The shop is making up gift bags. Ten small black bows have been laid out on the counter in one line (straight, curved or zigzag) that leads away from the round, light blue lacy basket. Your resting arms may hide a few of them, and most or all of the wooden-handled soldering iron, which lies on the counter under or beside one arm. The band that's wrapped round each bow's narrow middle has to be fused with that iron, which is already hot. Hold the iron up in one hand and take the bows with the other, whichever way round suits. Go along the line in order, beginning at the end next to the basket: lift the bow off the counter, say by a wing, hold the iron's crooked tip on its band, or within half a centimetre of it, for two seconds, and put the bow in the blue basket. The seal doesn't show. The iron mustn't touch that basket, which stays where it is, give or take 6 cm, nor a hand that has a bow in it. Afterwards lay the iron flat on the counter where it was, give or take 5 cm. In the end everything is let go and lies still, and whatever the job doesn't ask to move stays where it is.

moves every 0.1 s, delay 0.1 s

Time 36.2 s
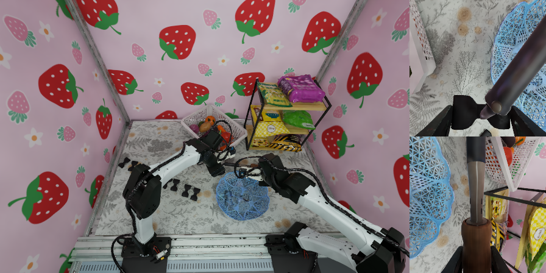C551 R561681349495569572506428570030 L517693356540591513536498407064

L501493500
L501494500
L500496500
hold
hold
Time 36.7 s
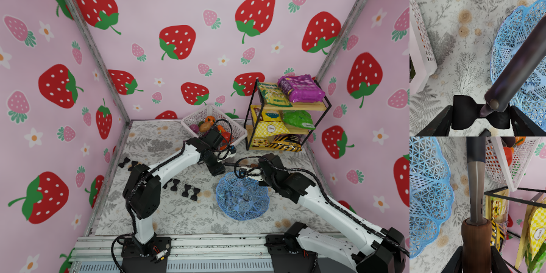C551 R561681349495569572506428570030 L518691356541590513536498407064

hold
hold
hold
hold
hold
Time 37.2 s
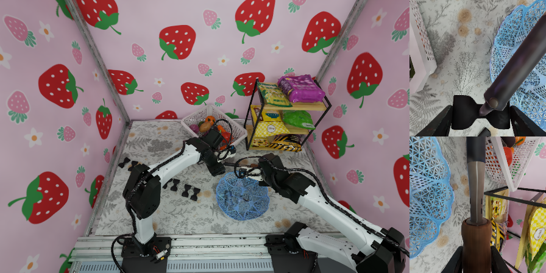C551 R561681349495569572506428570030 L518691356540591513536497407064

hold
hold
hold
hold
hold
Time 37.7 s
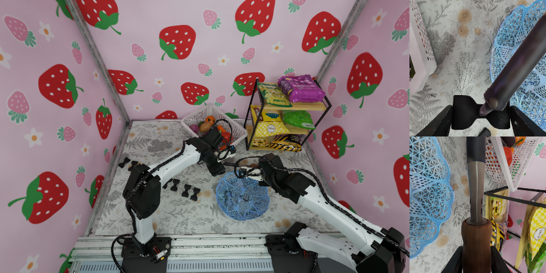C551 R561681349495569572506428570029 L518691356540591513536497407064

hold
hold
hold
hold
hold
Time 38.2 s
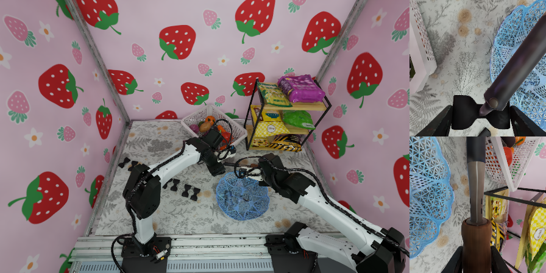C551 R561681349495569572506428570029 L518691356540591513536497407064

hold
hold
hold
hold
hold
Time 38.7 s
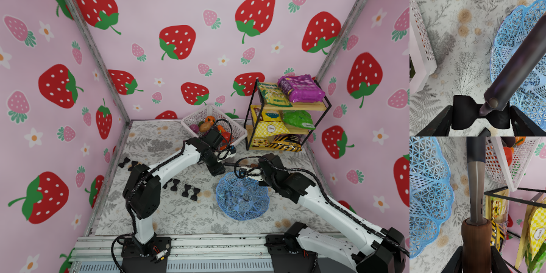C551 R561681349495569572506428570029 L518691356540591513536497407064

hold
hold
L501499500
L501497500
L501498500
hold
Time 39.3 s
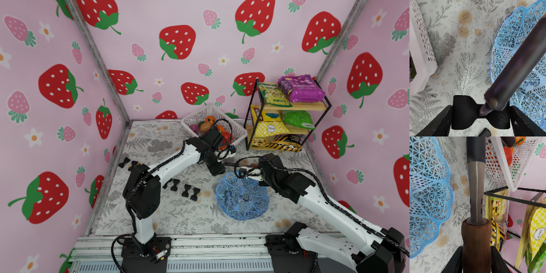C551 R561681349495569572506428570029 L518691356541590514536498407064

hold
hold
hold
hold
hold
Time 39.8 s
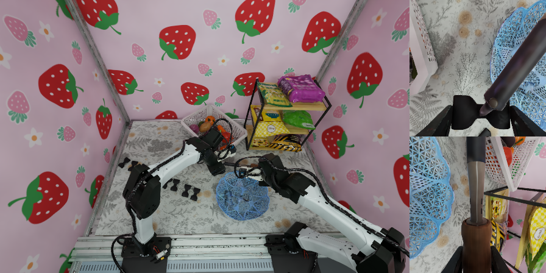C551 R561681348495569572506428570029 L518691356541590514536498407064

hold
hold
hold
hold
hold
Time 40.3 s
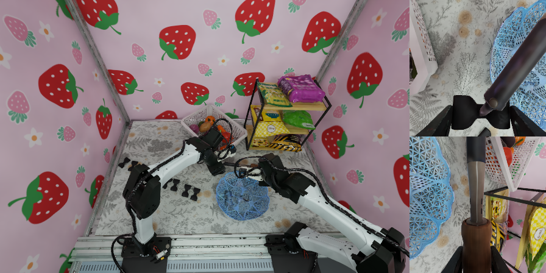C551 R561681348495569572506429570029 L518691356541590513536498407064

hold
hold
hold
hold
hold
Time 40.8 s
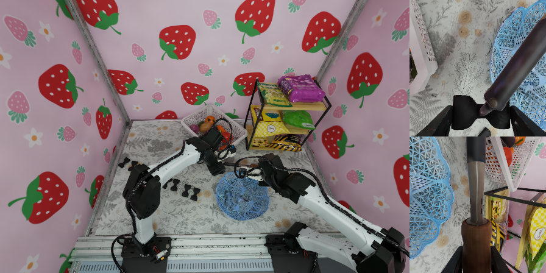C551 R561681348495569572506429570029 L518691356541590513536498407064

hold
hold
hold
hold
hold
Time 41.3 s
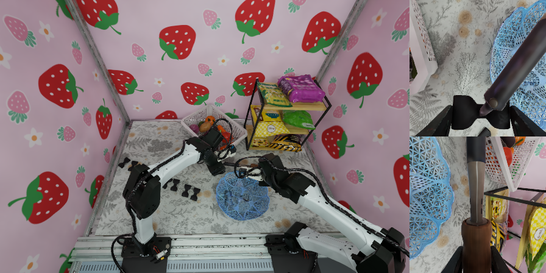C551 R561681348495569572506429570029 L518691356541590513536498407064

R503498502499496500490
R505496503498492499490
R527502496493500501490
R547509488489510502490
R551510477481520506490 L493502499501499499490
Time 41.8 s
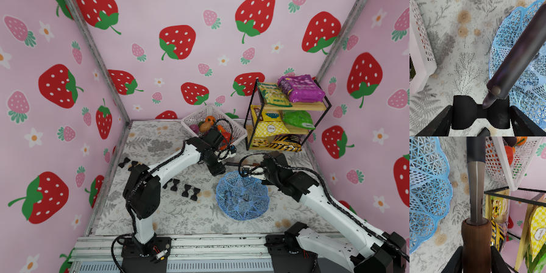C551 R566680349495571570506430571029 L518691356540591513536497407064

R543509470476525510490 L485505497
R538507465473529516490 L480508490499496502490
R540506462472533521490 L480511484497494506490
R549508460474538524490 L498513476495494510490
R550509459475539526490 L512516467492494514490
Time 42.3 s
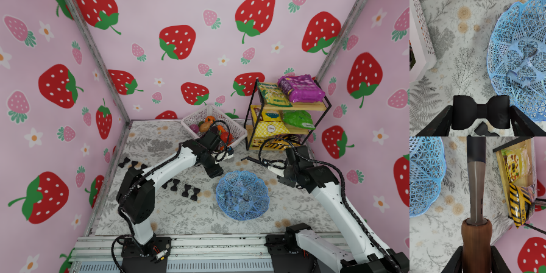C551 R586679342507585552543450575029 L515690353540590515539498408064

R546510462480536525490 L540516457492497515490
R540509466484533524490 L558517457493498514490
R525508473489524520490 L565530464496499511490
R514507479492517517490 L564541470498499508490
R499505486495508513490 L537559480497498509490
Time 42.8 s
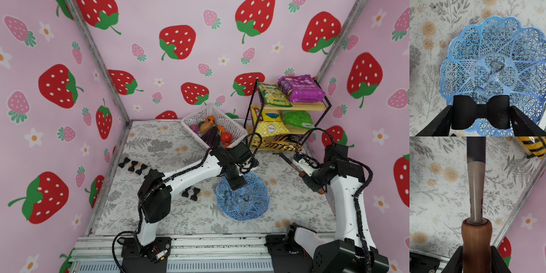C551 R609680331509594534583474549029 L539690336534594510534498406064

R491505491496503511490 L515570488497497509490
R489504493496500509490 L498568495498496509490
R490504494497500508490 L492563499499497508490
R490504494496500507490 L493551501499498507490
R491504494496500507490 L493544501499498506490
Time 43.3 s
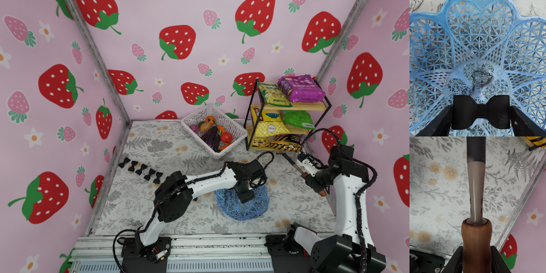C551 R610680330506594533586478546029 L546708330528596507535497406064

R492504494497500506490 L493535501499499506519
R494503496498501504490 L491531500499499506519
R497501497 L491527499499499506514
R498501498 L490526499499499507500
L489525499499499507500
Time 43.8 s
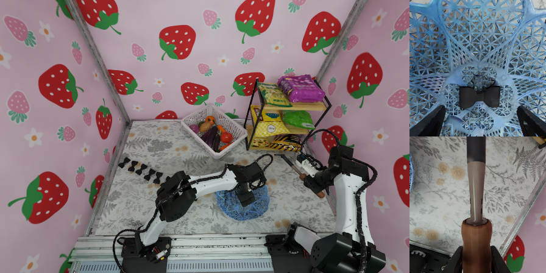C551 R608681329501595530587484546029 L547712330528596507535497406082

L489525499499499507500
L489525498498499507500
L490523498498499506500
L493515499499500504500
L496505500
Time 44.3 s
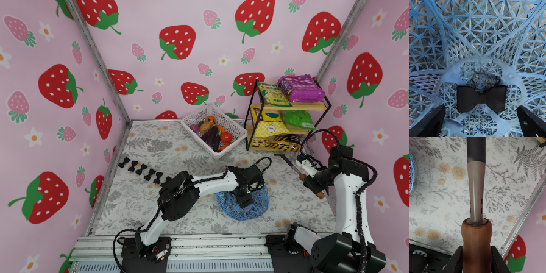C551 R607681328501595530588485545029 L544718330523597506536497407082

hold
L501498501
L500498501
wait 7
L492492496498501503500
L483485492496501507500
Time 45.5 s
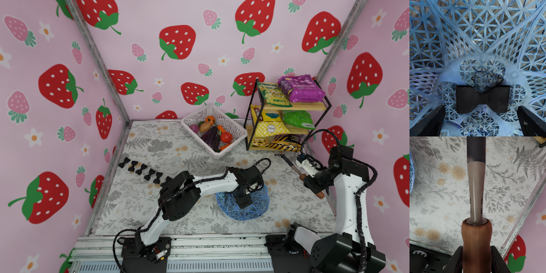C551 R607681328501595530588485545029 L544719330522597506536498407082

L483463493498505504500
L489440496500510499500
L484425503503520492500
L475420507505528487500
L448443508504533489508
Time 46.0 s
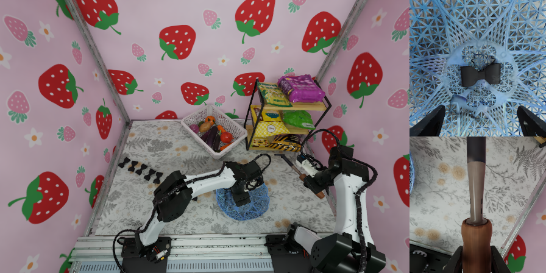C551 R607681328501595530588485545029 L539706329522598504525499403082

L427471506504535492508
L420500494502534496506
L427513485502532495500
L443520483502532494500
L453524484502532493500
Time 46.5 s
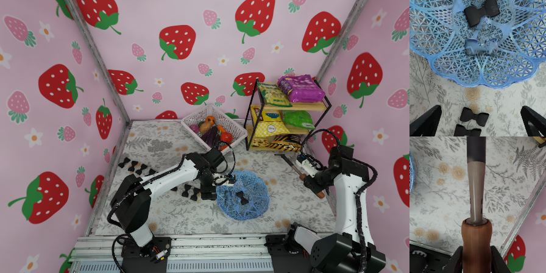C551 R608681328501595530588484545029 L507700330527596497493499400091

L461526504501525493500
L463528520499518495500
L475519525499512495500
L486517519498509496500
L497509506498507496500
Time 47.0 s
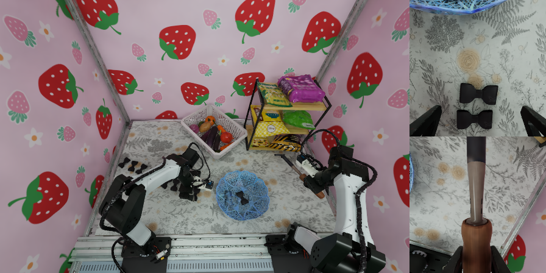C551 R608681328501595530588484545029 L488710334528596491474499404091

L503502499498506496500
L505499497497504496500
L505499496496502497500
L504499496496501497500
L504500496496501497500
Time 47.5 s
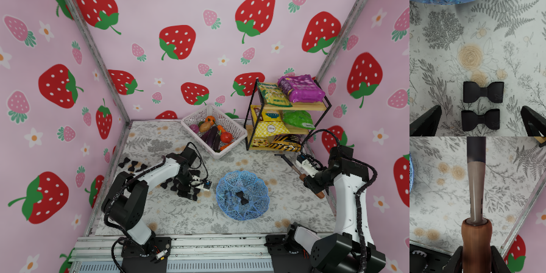C551 R608681328501595530588484545029 L487712335529595491468500405091

L504499498497500498500
L503499498
L502498499
hold
hold
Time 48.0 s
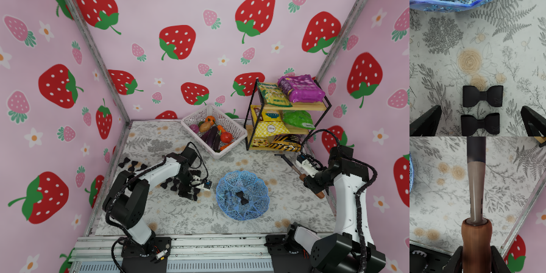C551 R608681328501595530588484545029 L489712335531594488467499405091

hold
hold
hold
hold
hold
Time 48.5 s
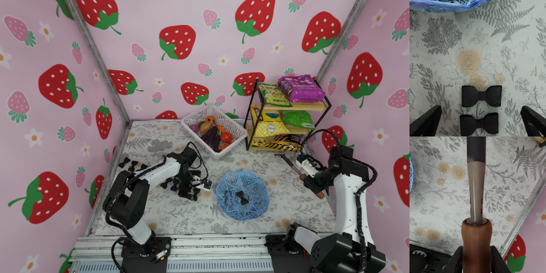C551 R608681328501595530588484545029 L489712335531594488467498405091

R499497503501499495490 L501506505502500499500
R498494506501498489490 L503511508504500498500
R483485517506489482490 L501520505503500498500
R470479527511481478490 L498528500501500500500
R449475539519471476490 L497527497
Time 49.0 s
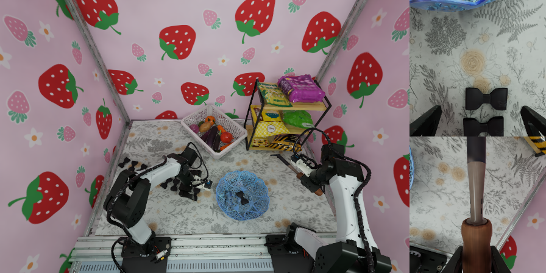C551 R603679331508594533580474554029 L489714336532594489468500405091

R436473546525465476490 L498522499
R427482545528463479490 L498516500501500500500
R424489543530464483490 L498515499
R437500534526470486490 L497512498
R447504528524474489490 L497510498
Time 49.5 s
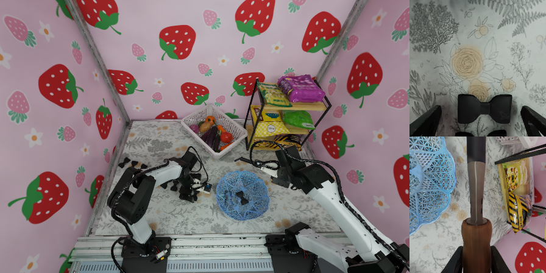C551 R573678342502582558529444578029 L489720335531594488468499405091

R465502523519483493490 L498507499
R477501519515489495490 L497506499
R487492517512495498490 L497506498
R492489516510499500490 L497506498
R496487514509501501490 L497505498
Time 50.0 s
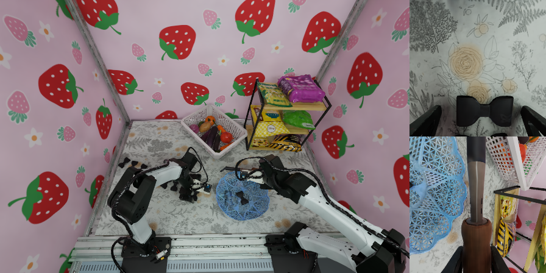C551 R562684345495575566506434575029 L489721335532594489468499405091

R497489512508501501490 L498503500
R497490510507501500490 L498502499499500501462
R498491510506502500490 L498503499499500501462
R498491508505502501490 L498502500500500501480
R498493506504501501490 L498502500500500501490
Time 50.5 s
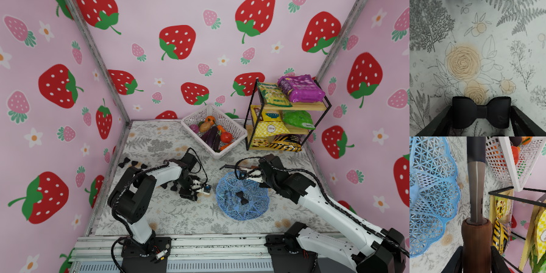C551 R561682347495572570505431572029 L488722334532594488468499405064

R499494504 L498502500500500501490
R499496502 L498502499500500501490
R499497501 L493494490495500504490
L488485481491499506490
L500463498494489503490
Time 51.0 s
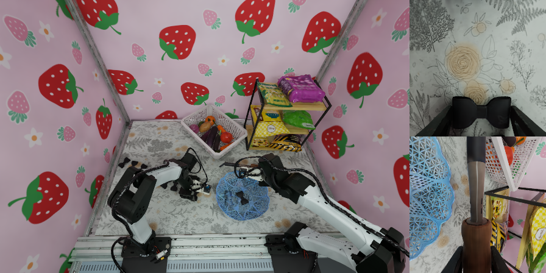C551 R561681349495570572506429570029 L488722334531594487468498405064

L513442518498480499490
L527432537503464494490
L533431543506452491490
L533445532503450490490
L537455525502454490490
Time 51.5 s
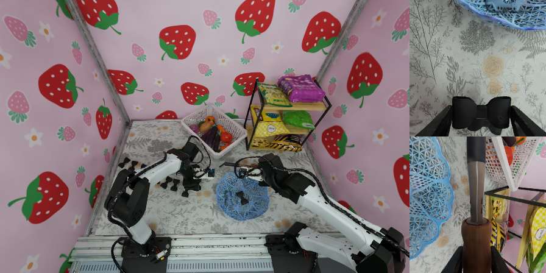C551 R561681349495570572506429570029 L493707343535594497501496400064

L542461526503466491490
L545462529505475491490
L546469529505485492490
L544480524504491494490
L538485518503495496490
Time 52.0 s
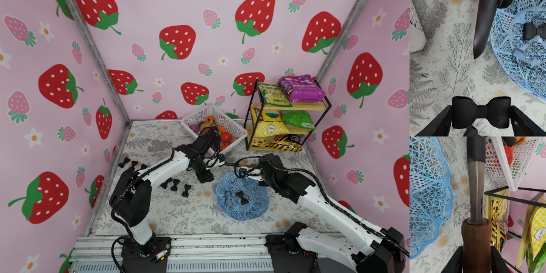C551 R561681349495569572506428570029 L506699351538592510534496406064

L534484515503497496490
L528478512504498496490
L523475509504499496490
L516473506504500496490
L512472505504500496490
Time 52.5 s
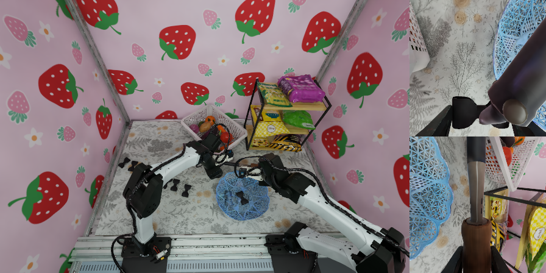C551 R561681349495569572507428569029 L515698355538592511536496407064

L509476503503500496490
L508480502503500496490
L508482502503500496490
L508483502503500496490
L508483503503500496490
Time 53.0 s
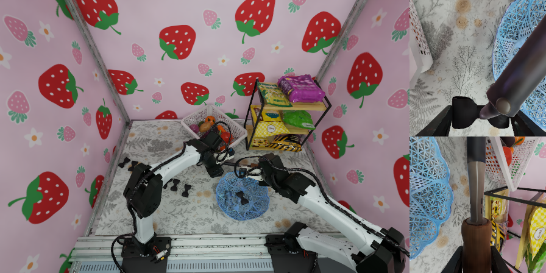C551 R561681349495569572507428570029 L516696356538592511536497407064

L508482503503500496490
L508483502503500496490
L507487501503500497490
L504492499
L502493500
L501493501
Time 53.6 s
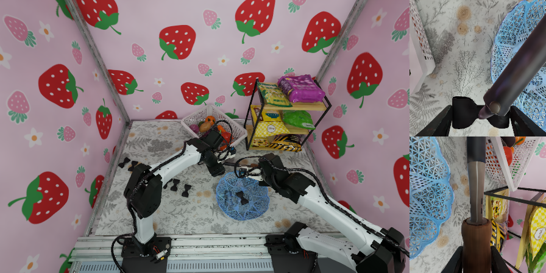C551 R561681349495569572506429570029 L518693356540591513536497407064

L501493501
L501494501
L501496501
L501498501
hold
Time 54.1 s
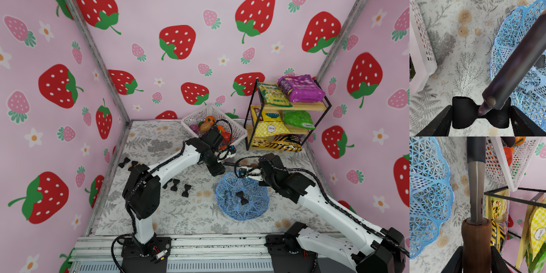C551 R561681349495570572506429570029 L518691356541590514536498407064

hold
hold
hold
hold
hold
hold
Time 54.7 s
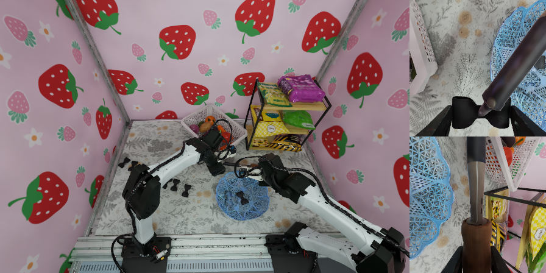C551 R561681349495569572506429570029 L518691356541590514536498407064

hold
hold
hold
hold
hold
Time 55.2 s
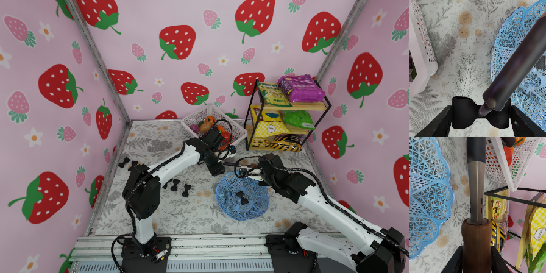C551 R561681349495569572506429570029 L518691356541590514536499407064

hold
hold
hold
hold
hold
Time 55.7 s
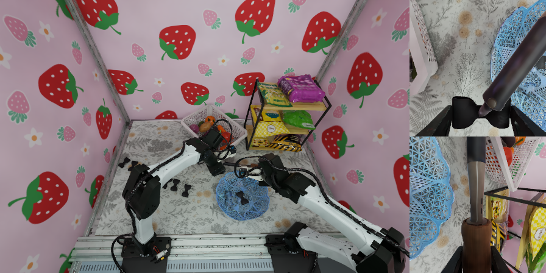C551 R561681349495569572506429570029 L518691356541590514536499407064

hold
hold
hold
R502498501499496499490
R504496501498491499490
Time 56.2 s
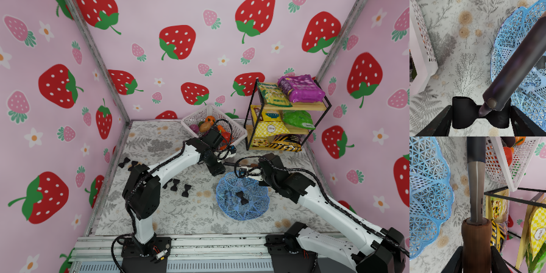C551 R561681349495570572506429570029 L518691356541590514536499407064

R526502498493499501490 L492503497
R549508494488509503490 L485505494500502500490
R560509491481521506490 L471506488499499501490
R558508488475527510490 L461505484498496502490
R556506479474532516490 L476503482497494504490
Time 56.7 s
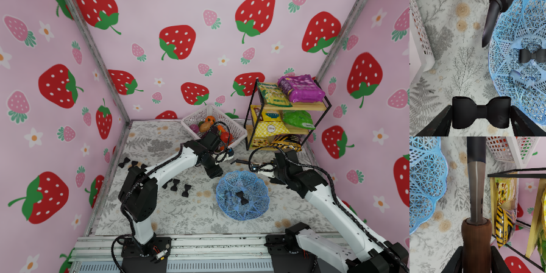C551 R576680349501577564518437575029 L513693353540591514536498407064

R558510468473538521490 L495503480496494507490
R551513456474538524490 L524508473493496511490
R539513452476537526490 L542511466491497514490
R528512453481532525490 L561513467491498514490
R524510454485529523490 L566517468491497515490
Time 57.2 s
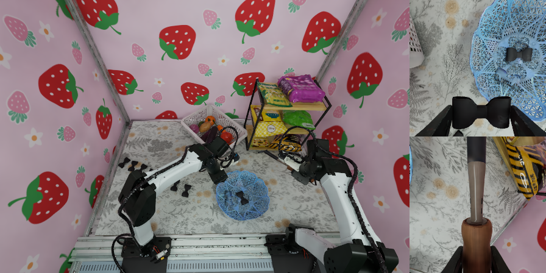C551 R601679340509590542567463565029 L522690345534593513537499407064

R516510462489523519490 L574522477495497510490
R509508470492517515490 L580527485499498504490
R498507481494508511490 L551546488498497505490
R492506488496503509490 L523563490497497507490
R491505491497501508490 L498566493496496509490
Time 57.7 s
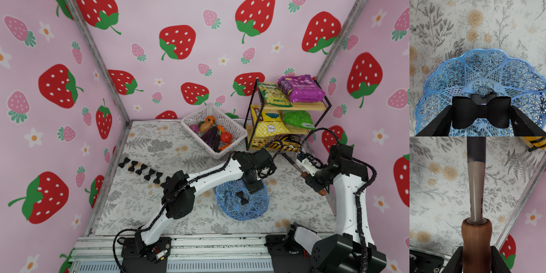C551 R610680330507594533586478546029 L555697335532594509533498406064

R492505492497501507490 L493560498497497508490
R492505492496501506490 L494549500498497507490
R492505492496501506490 L493541501498498506490
R493505493497501505490 L493532501498498505519
R495504495498501504490 L492526500498499505519
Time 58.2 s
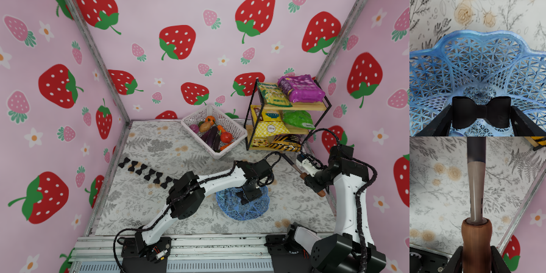C551 R608680329503595532587481546029 L555712333526596508535498406066

R497503497498501503490 L492522500498499505513
R498503498 L491522500498499505500
R499502499 L491522499498499505500
L490522499498499506500
L491518499498499505500
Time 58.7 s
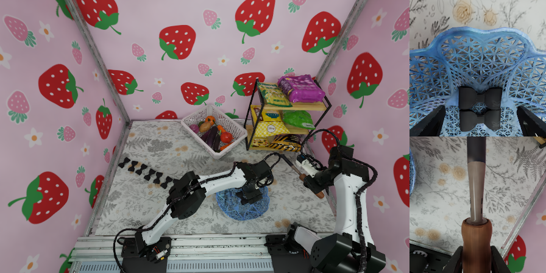C551 R607681328501595530588485545029 L555714333526596508535498406082

L494512500498499504500
L496505500
hold
L499498500
L500497500
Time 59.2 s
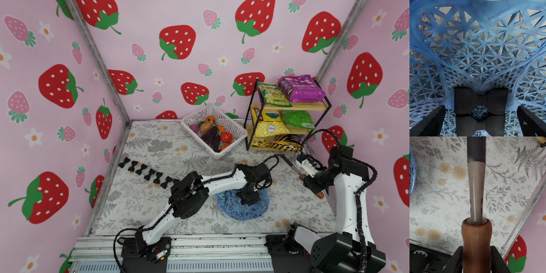C551 R607681328500595530588485545029 L553719333522597506535498406082

L500497500
L501497501
L502497501
L502497501
L501498501
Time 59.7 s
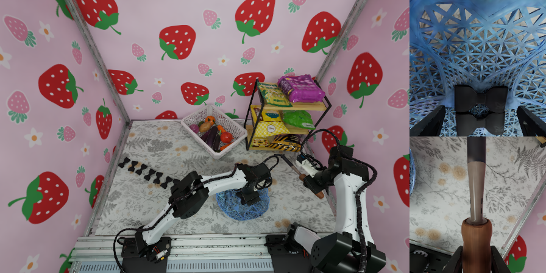C551 R607681328500595530588485545029 L553718333522597506535498406082

hold
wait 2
L492494497499500503500
L484488494497500506500
L484468495499503503500
L487448498500506499500
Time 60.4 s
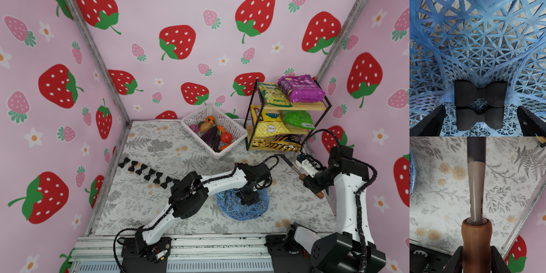C551 R607681328500595530588485545029 L551718332518598504535497407082

L479434503503511495500
L470421506505516491500
L447434505505520492506
L428457501503523496506
L417486498502526499507
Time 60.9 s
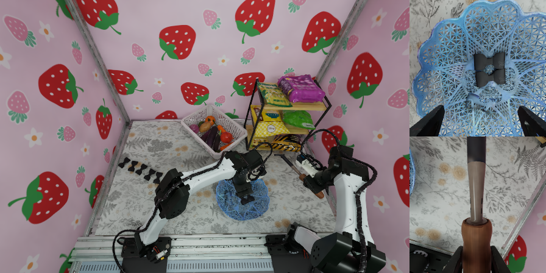C551 R607681328500595530588485545029 L538698335523597505525499403086

L420500499502529499500
L425509502504531498500
L431512506505533496500
L433519508505531496500
L434526509504530496500
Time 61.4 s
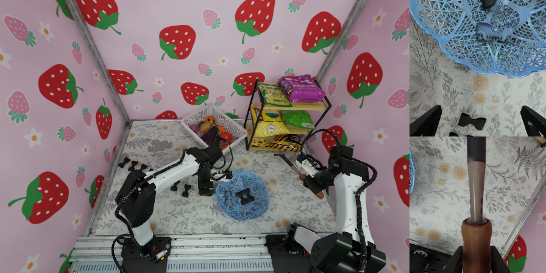C551 R607681328500595530588485545029 L502701337518598498499498400091

L441526506502525497500
L449523505502521497500
L467515502502516496500
L479509499501512496500
L493502497501509496500
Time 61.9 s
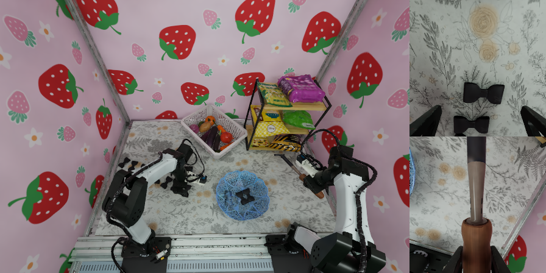C551 R607681328500595530588485545029 L477712341516598494482497402091

L500499495501507496500
L503498493500505496500
L503498492500504496500
L503498492499503496500
L503498492499503496500
